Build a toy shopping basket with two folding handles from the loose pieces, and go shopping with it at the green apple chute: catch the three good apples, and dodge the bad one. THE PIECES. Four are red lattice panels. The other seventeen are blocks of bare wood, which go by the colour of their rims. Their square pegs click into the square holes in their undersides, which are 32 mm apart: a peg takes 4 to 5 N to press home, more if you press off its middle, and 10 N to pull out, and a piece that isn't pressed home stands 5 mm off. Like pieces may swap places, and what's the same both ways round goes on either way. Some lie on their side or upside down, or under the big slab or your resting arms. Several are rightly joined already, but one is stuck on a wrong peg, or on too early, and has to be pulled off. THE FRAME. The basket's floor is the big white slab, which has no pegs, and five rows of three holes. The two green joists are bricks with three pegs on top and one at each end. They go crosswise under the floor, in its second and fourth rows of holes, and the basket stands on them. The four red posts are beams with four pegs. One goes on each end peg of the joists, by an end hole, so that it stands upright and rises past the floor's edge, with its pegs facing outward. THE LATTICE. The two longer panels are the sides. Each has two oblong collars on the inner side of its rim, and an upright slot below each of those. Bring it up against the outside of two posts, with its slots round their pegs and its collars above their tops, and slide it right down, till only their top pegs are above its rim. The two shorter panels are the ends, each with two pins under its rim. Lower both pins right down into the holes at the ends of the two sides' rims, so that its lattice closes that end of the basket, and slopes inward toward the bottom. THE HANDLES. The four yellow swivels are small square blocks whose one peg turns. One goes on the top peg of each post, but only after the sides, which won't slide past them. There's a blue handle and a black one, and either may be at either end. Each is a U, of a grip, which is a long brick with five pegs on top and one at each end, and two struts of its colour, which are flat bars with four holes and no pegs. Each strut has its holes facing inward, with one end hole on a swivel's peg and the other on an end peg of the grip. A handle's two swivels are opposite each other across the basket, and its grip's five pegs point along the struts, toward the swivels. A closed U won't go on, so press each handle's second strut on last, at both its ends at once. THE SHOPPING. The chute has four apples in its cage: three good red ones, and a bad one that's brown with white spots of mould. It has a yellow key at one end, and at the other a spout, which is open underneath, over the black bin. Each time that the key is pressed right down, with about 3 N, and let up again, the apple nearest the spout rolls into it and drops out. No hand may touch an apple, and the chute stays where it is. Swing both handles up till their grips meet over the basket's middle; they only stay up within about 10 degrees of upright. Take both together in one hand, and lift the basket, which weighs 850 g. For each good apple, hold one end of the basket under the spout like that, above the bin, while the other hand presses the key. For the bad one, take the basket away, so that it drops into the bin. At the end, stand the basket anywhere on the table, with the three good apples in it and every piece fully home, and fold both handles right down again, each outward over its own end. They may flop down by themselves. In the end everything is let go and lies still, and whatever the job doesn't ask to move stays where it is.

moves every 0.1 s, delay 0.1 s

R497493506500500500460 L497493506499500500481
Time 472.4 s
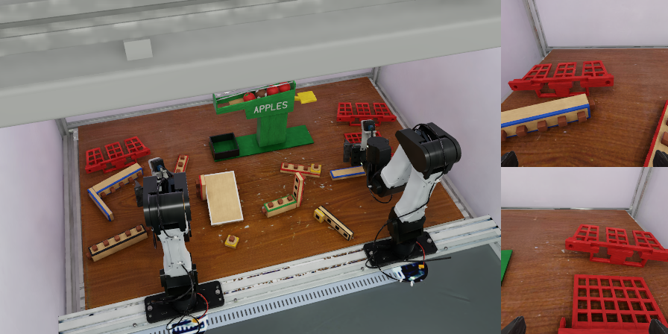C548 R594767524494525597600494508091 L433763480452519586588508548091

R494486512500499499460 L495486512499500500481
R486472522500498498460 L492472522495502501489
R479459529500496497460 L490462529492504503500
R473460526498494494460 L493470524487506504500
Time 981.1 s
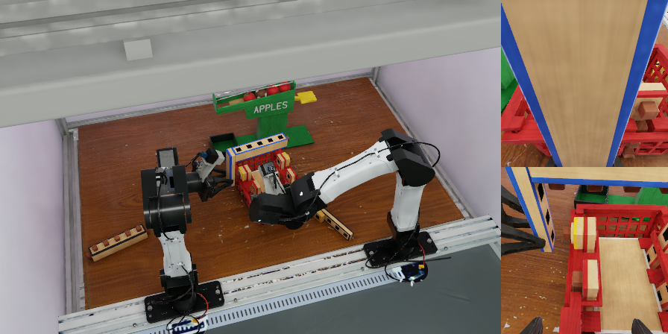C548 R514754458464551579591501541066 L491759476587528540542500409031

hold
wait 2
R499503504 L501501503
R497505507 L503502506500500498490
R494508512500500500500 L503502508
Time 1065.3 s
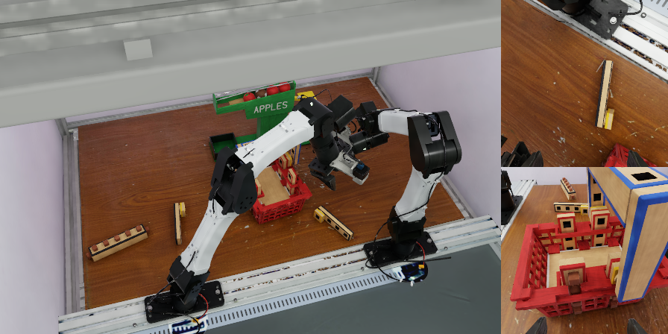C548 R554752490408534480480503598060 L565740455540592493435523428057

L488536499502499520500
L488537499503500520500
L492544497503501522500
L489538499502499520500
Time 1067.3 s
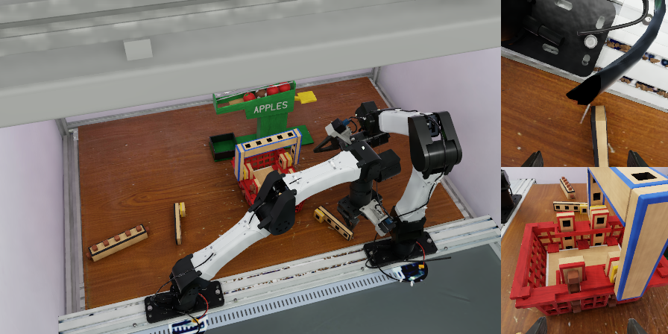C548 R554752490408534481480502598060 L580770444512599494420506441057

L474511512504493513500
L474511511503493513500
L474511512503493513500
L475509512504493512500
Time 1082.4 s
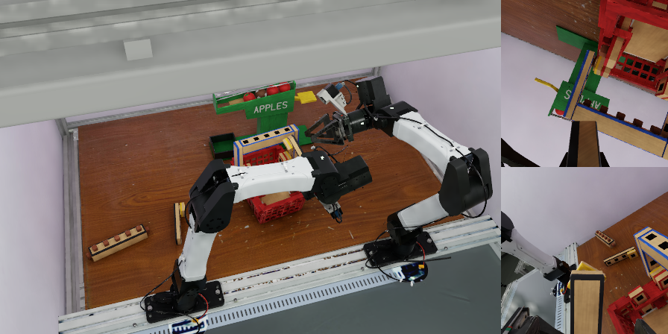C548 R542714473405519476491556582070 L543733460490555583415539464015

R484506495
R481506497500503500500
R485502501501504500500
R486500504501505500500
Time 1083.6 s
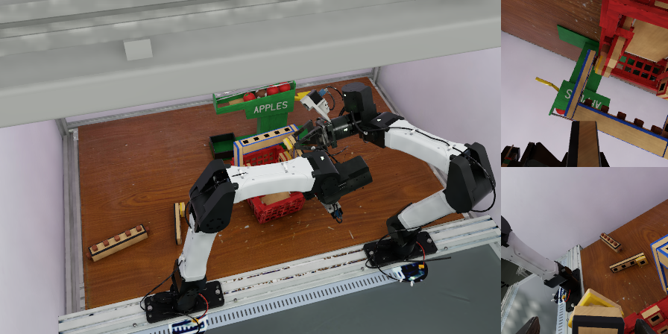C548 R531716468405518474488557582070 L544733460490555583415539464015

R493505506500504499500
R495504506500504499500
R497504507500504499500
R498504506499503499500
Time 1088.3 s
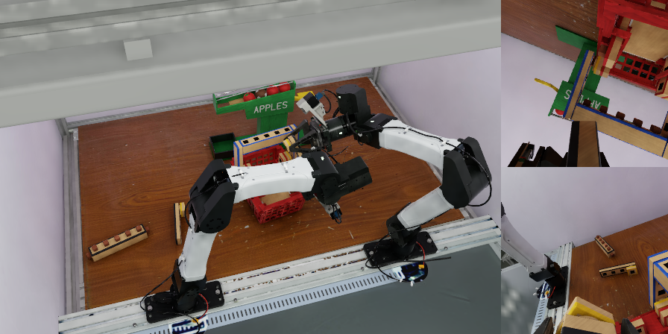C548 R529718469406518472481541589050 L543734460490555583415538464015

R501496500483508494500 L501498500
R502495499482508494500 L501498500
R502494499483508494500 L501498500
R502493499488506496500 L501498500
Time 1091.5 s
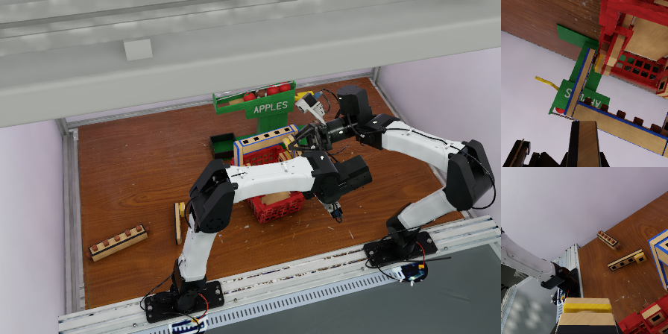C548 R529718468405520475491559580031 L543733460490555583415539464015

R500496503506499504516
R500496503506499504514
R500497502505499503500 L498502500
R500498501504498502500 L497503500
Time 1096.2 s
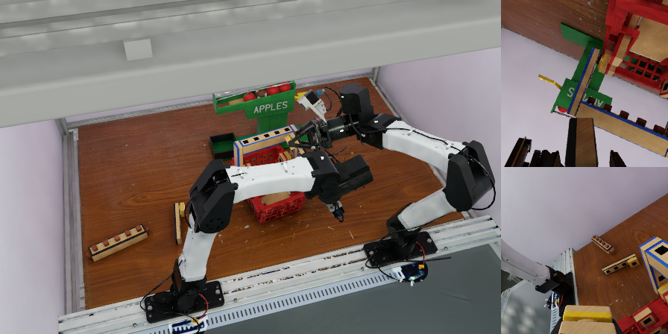C548 R529717471404520479494557582031 L544732460491554584416541465033

R498500493500496501490 L503494502502500497500
R499500494500496501490 L504494502501500497500
R499500494500496501490 L504495501501500497500
R499500494500496501490 L504495501501501497500
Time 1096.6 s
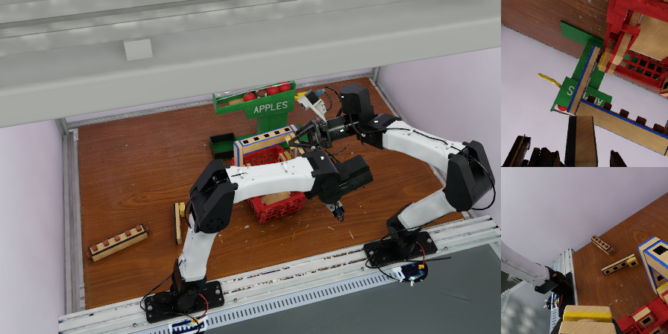C548 R529717471404520480494557582031 L544732461491553584416541464034

R499500493500496501490 L505492497501501496500
R499500493500496501490 L505489492501501496500
R499500493500496501490 L506484486501501496500
R499500494500496501490 L508480480501501496500
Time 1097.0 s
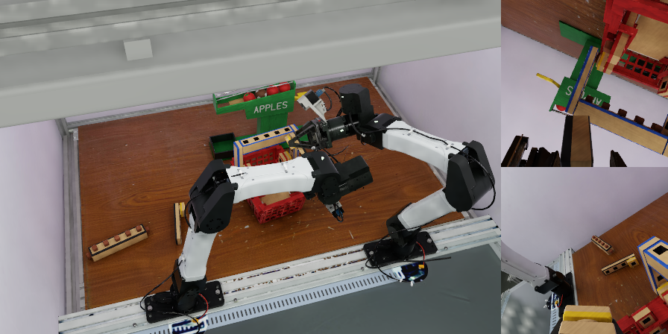C548 R529717471404520480494557582031 L544732460490554584416541464034

R499500494500496501490 L506482481501501497500
R499500494500497501490 L502490485500500500500
R499500494500497501490 L499498489499499502500
R499500495500497501490 L500499491498500502500
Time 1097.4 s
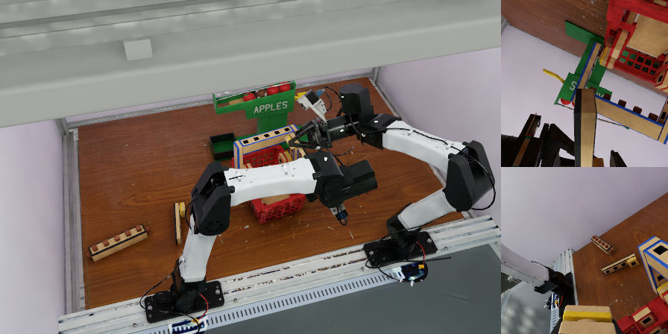C548 R529717471404520479494557582031 L544727454492553584416542465034

R499500495500497501490 L502500491498500502500
R499500495500497501490 L504500491
R499500495500497501490 L505501493
R499500495501497501490 L505501495
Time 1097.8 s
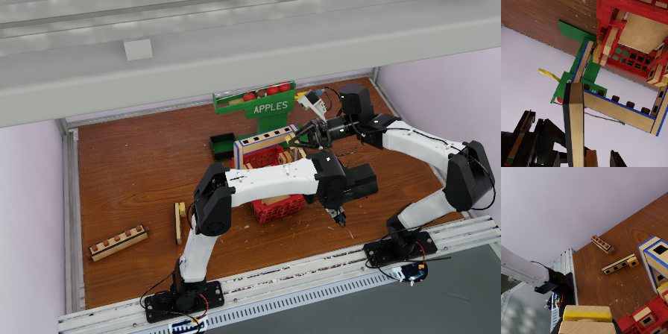C548 R529717471404520479494557582031 L543727452490554583416540464034

R499500495501497501490 L506501498
R499500495501497501490 L507501499
R499500495501497501490 L507501499
R499500495501497501490 L507500499
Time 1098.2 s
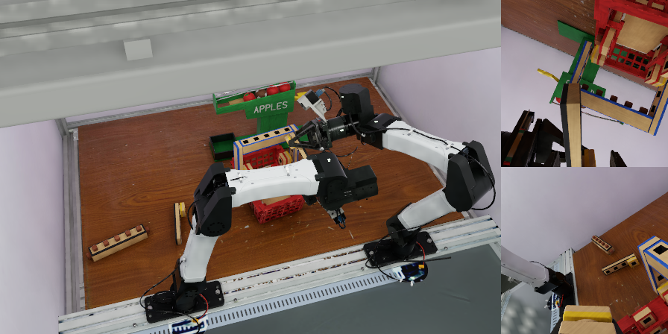C548 R529717471404519479494557582031 L543727451489554583416539463034

R499500496501497501490 L508501499
R499500497 L508501499
R500501498 L508501499
L508501499
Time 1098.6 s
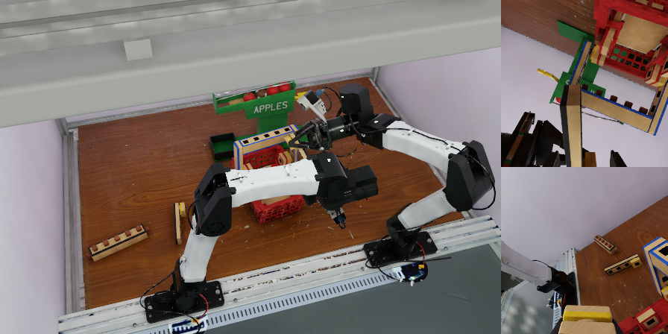C548 R529717470404519478492557582031 L543727451489554583416539463034

L508501499
L507500499
L504500499
L502500499
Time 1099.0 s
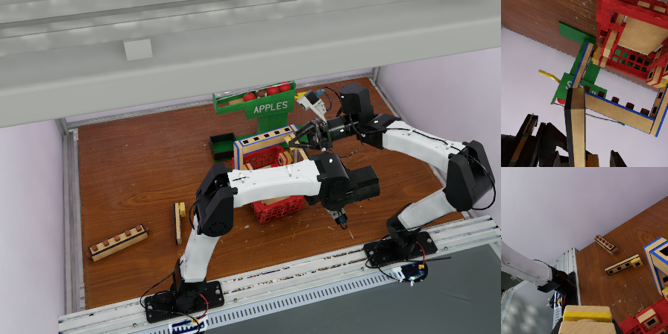C548 R529717470404519477492557582031 L544727451490554583415539464034

hold
hold
hold
hold
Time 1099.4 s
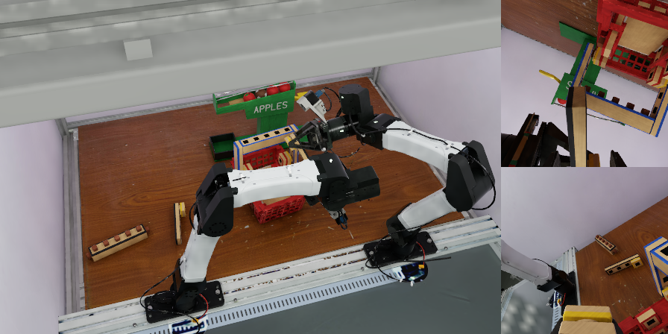C548 R529717470404519477491556582031 L544727451490554583415539464034

hold
R503506508500501497490 L501499496498500497511
R506511515500501494490 L500498493497500494511
R513519524498503490490 L496499491495498490506
R519521531496504487490 L490500490492496487500
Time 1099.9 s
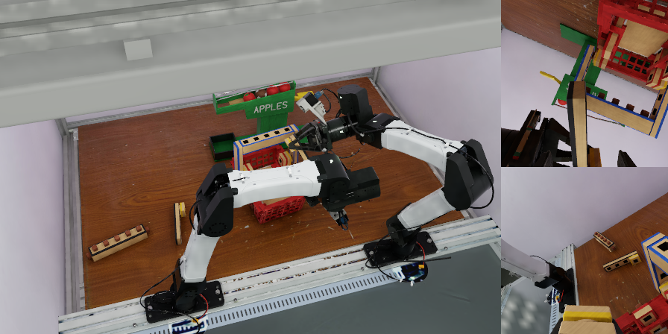C548 R530720471405521477493556582031 L545727450491555583416540464044

R519515525496503489490 L488500492492496488500
R522515521490502489490 L477505496488493488500
R526516518485502488490 L469512500484490488500
R526514516480503489490 L461520504481487489500
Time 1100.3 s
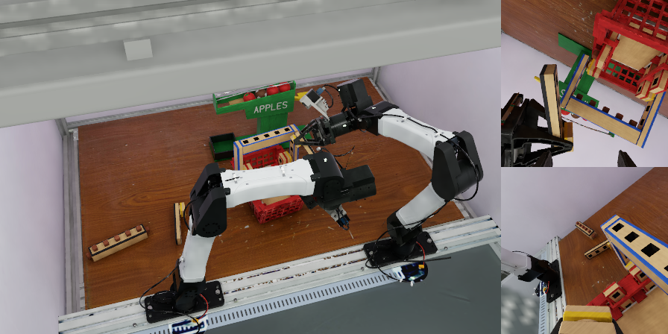C548 R535726481407531481504560580031 L542728448493562578422545457044

R524511511476503490490 L457523506480485489500
R517505500481501494490 L470518501484490492500
R514501498480502495490 L472519499484491492500
R513499498478504496490 L470521498482490491500
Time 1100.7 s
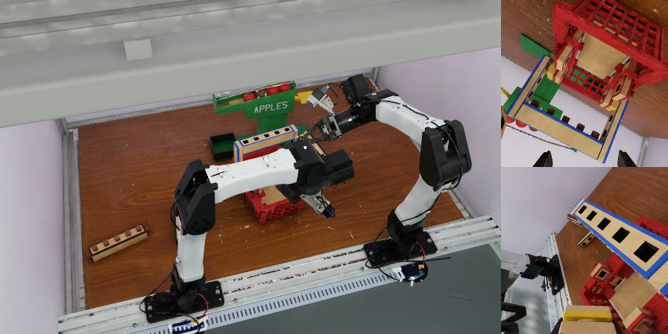C548 R542731487409537479514572568031 L531734451488575565432542440044

R510496500482504497490 L474518497485492493500
R509497501479505496490 L471517499485490491500
R509496501476505496490 L471520496483489490500
R509496502472507495490 L466525494481487489500
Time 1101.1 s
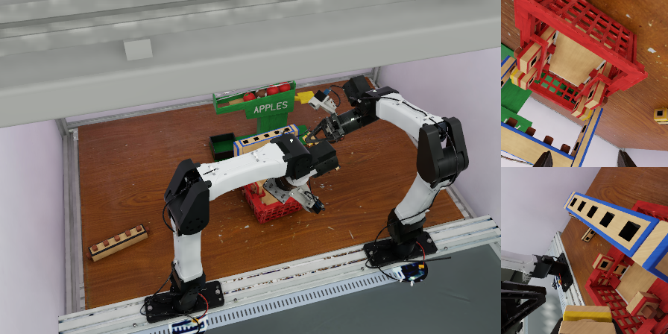C548 R544732487410537477519580556031 L522740452485584553441535427044

R509497502469508495490 L465525494480486488500
R507497500468508495490 L469525491480487486500
R506496500468509495490 L473524489481487484500
R505496500468509495490 L476523487482488483500
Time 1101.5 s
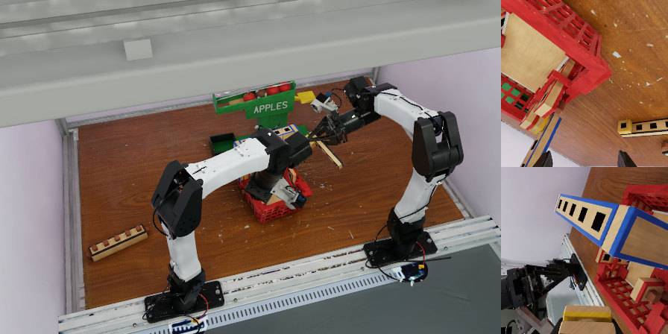C548 R546734488411537474526590535031 L509747452484593534457524413044

R504496500468509495490 L480522486482488482500
R503497501468509495490 L484520486483489481500
R503497501468509494490 L486519486484488480500
R503497501468509494490 L489518486486489479500
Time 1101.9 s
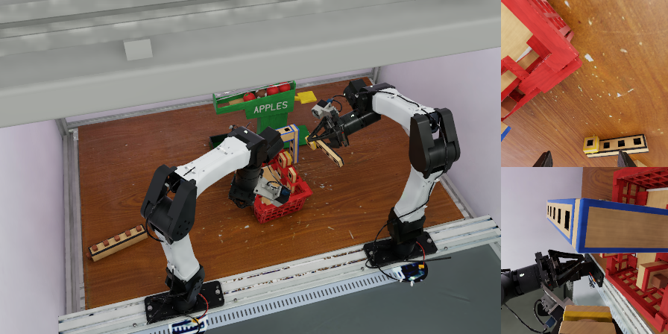C548 R547736488411535472533594510031 L500754451492598516476513404044

R502497501468509494490 L491516486488489477500
R501498501468509494490 L495514487490489476500
R501499501467509493490 L497512488491488475500
R501500501467509493490 L501510490493488475500
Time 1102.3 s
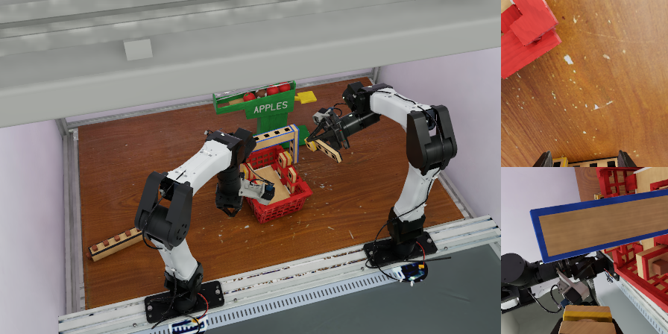C548 R547738488411534470539591485031 L493760448508600503494504400044

R501501501467509493490 L502509492494488474500
R500501500467509493490 L504507494496488474500
R500503500467509493490 L505505497498488473500
R500505499467509492490 L506502499500489473500
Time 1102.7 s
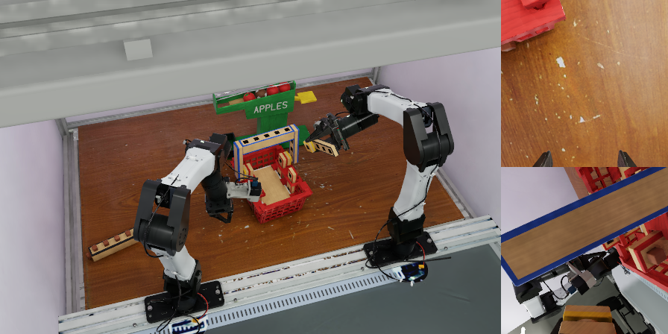C548 R546740489411532468543581461031 L490765446526596500511496401044

R500508498466509492490 L507501501502488472500
R499511497466508491490 L507499503504488472500
R499512497466508491490 L508497505506488473500
R500513498466508491490 L508494509507489473500
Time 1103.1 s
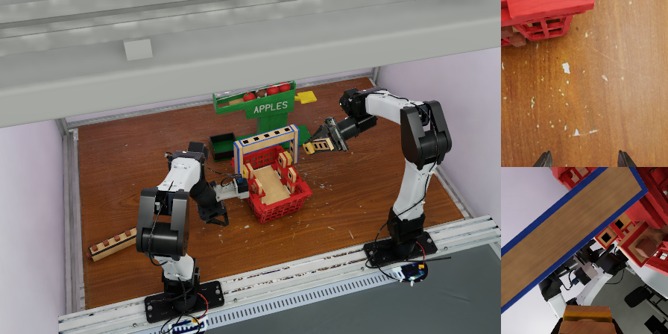C548 R546743489411531467545566440031 L488768447545589505526492404044

R500514496466508491490 L508493511509488473500
R500515495466508491490 L507491513510488473500
R499517495467508491490 L506489514511488473500
R500519495467508491490 L506485517514489473500
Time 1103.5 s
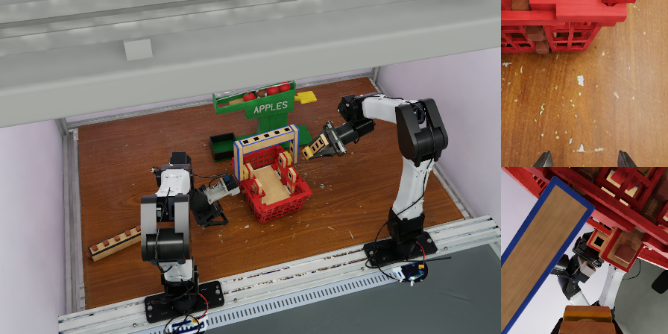C548 R546748489411530466545545422031 L487769449560578517539490408044

R500520494467507491490 L506483519515490473500
R502521494469507492490 L508479521517492473500
R503520494470507493490 L509475524518494473500
R502517494475506495490 L515470525519498474500
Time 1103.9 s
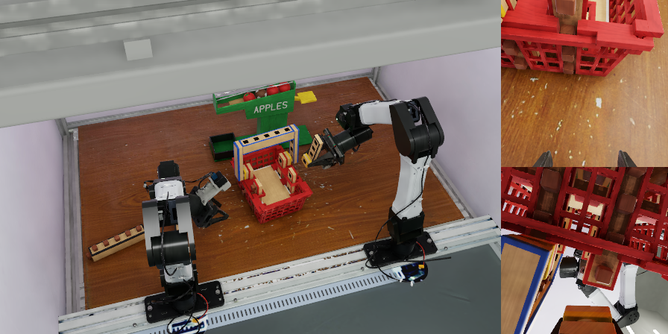C548 R546755488411529465542522412031 L487768454572562533549489413044

R500513495479505496490 L519467525519501476500
R499508496484504497490 L517470519515503480500
R497505496487503498490 L518474513512505484500
R496503495488502499490 L518477508510506487500
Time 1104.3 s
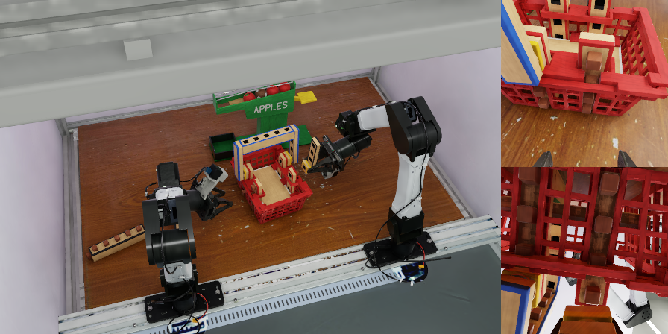C548 R546760487411528465539510409031 L490763461579543543551492414044

R495502494489502499490 L519480505508507489500
R496501494490502499490 L516483503507507491500
R498499495491501499490 L511487501505505493500
R499495497492501500490 L510488499505505493500
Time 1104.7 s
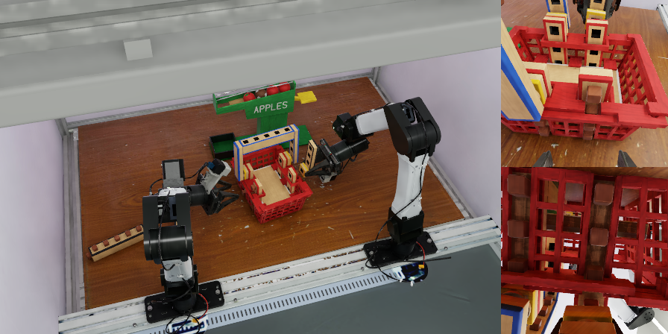C548 R544763486411527464539506408031 L494759464583536542547493412044

R500494498493501500490 L510488498505505494500
R500494497492501500490 L512489498504506494500
R500494497492501500490 L512490497504506494500
R501494497492501500490 L511491497503506494500
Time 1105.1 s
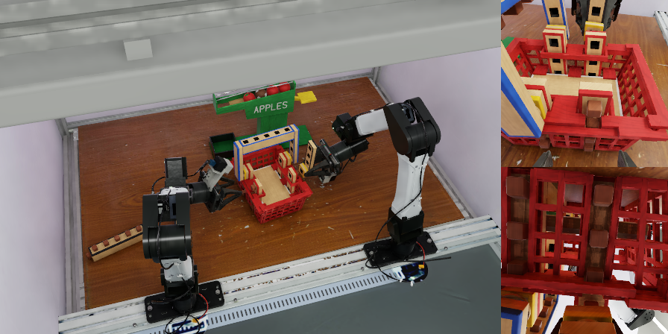C548 R544763486411527464539506408031 L496757465585533542546494411044

R501494497492501499490 L508491496504505495500
R501494496492501499490 L506493495503505496500
R501494497493501499490 L504493495503504496500
R501495497493501500490 L504494495503504496500
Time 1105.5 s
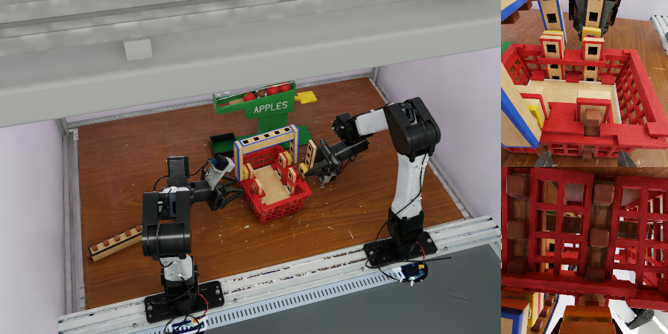C548 R544763486411527464538506408031 L497757466586531541545494411044

R501495496493501500490 L504494495503504497500
R501494496493501499490 L504495494503504497500
R501494496492501499490 L504495494503504497500
R501495495492501499490 L504495494503504497500
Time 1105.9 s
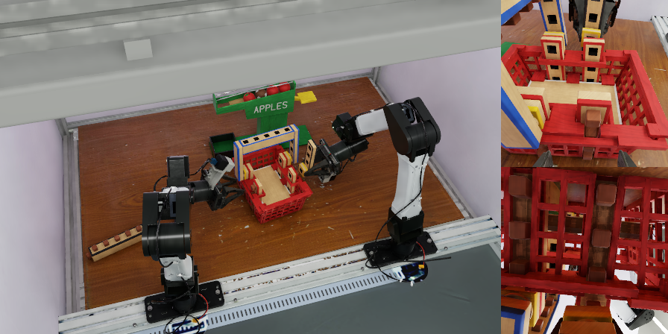C548 R544763486410527465538506408031 L497757466586531541545494411044

R501495495492501499490 L504495494503504497500
R501494495493501499490 L504495494503504497500
R502495495493501499490 L504495494503504497500
R502495495493500499490 L504496494502504497500
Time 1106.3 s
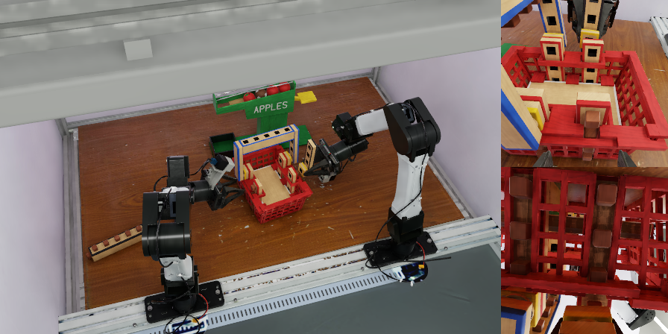C548 R544763486410527465538506408031 L498756466586530541544494410044

R502494494493500500490 L503497496502503498500
R502494495493500500490 L502497498
R501494496493501500490 L501498498
R501494496493501500490
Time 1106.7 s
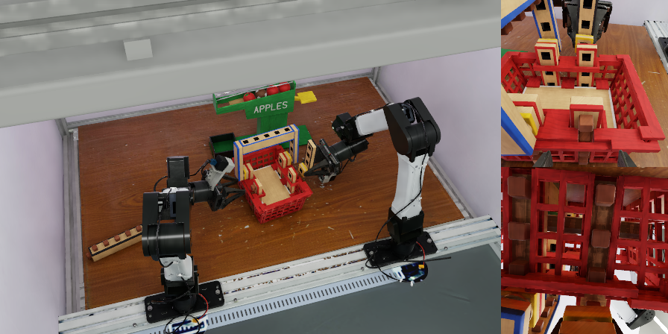C548 R544763486410527465538505408031 L498755465588528539542494409044

R501494496493501500490
R502494495493501499490
R502494495493501499490
R502494495493501499490
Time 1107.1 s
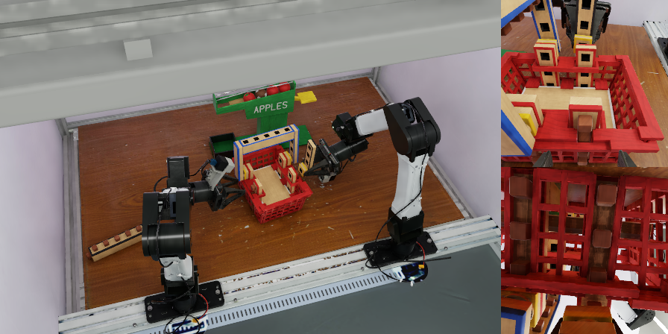C548 R544763486410527465538506408031 L498755465588528539542494409044

R502494495493500499490
R502494495493500499490
R501494495493501500490
R501494496493501500490
R501494496493501500490
R501494495493500500490
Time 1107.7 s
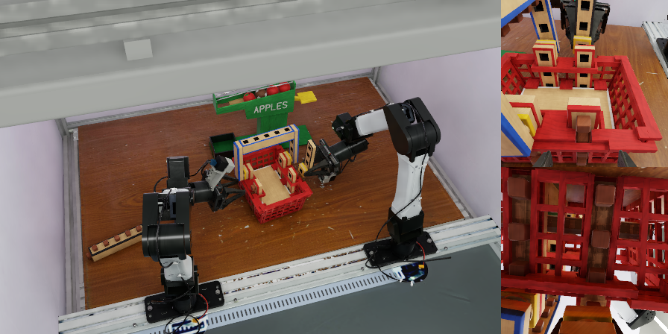C548 R544763486410527465538505408031 L499755464588527539541494409044

R502494495493500500490
R500495495493500500490 L504502502
R497497494493499500490 L509503504
R496498494493499500490 L515505508502499500500
R496499494492499500490 L517508513
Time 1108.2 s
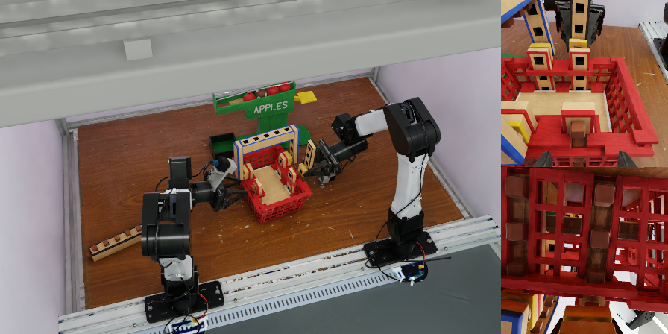C548 R543763486411527464539506408031 L501755464589526537539496408044

R498499496492500500490 L510508515501496501500
R500499497491500500490 L508506517501495501500
R501499496491500499490 L506504517502494502500
R501499496491501499490 L508506515501495502500
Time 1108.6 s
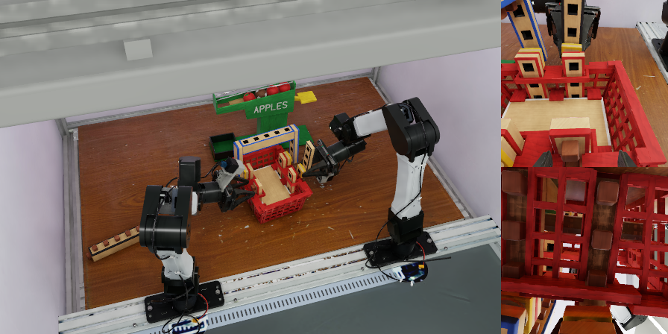C548 R542763485411526463540507409031 L506757465590526535537498407044

R500497497492501499490 L504506513500495501500
R501497497492501499490 L502506513500495501500
R501497496492500499490 L503506512500495501500
R501497496492500499490 L505507511500495501500
